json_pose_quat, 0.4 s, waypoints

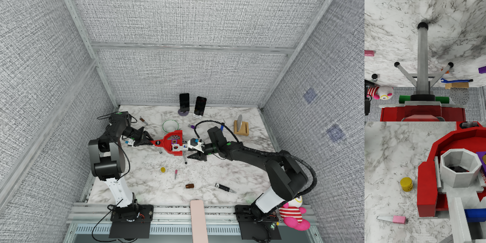R 268 25 128, 2 87 -50, 100 -3 -1, 38. L 334 240 132, 0 -70 -72, 100 0 1, 20. Camera -100 82 882, 62 -2 -79, 0 -100 2
{"right": {"position": [0.268, 0.025, 0.128], "rotation": [0.353, -0.621, -0.602, -0.356], "gripper": 0.038}, "left": {"position": [0.334, 0.240, 0.132], "rotation": [0.267, 0.657, 0.654, -0.263], "gripper": 0.020}}

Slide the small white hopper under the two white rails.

{"right": {"position": [0.268, 0.025, 0.131], "rotation": [0.350, -0.619, -0.604, -0.360], "gripper": 0.039}, "left": {"position": [0.333, 0.236, 0.134], "rotation": [0.268, 0.662, 0.647, -0.267], "gripper": 0.000}}
